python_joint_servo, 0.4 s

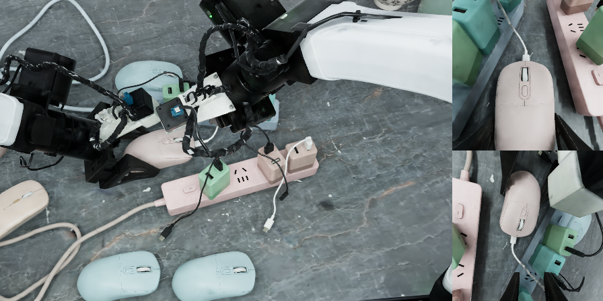R joints 37 100 67 -31 -10 -76, 308 -29 100, 25 40 -88, 85 35 40, 25. L joints -20 109 44 2 44 51, 294 73 17, 8 -76 -64, -99 -12 2, 65. Camera -119 -12 724, 50 -4 -87, -9 -100 0
right.servo_j([0.651, 1.740, 1.175, -0.536, -0.171, -1.319])
right.gripper.move(0.025)
left.servo_j([-0.350, 1.894, 0.773, 0.028, 0.765, 0.896])
left.gripper.move(0.065)

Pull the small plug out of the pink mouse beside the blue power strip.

right.gripper.move(0.026)
left.servo_j([-0.317, 1.916, 0.613, 0.548, 0.951, 0.671])
left.gripper.move(0.024)
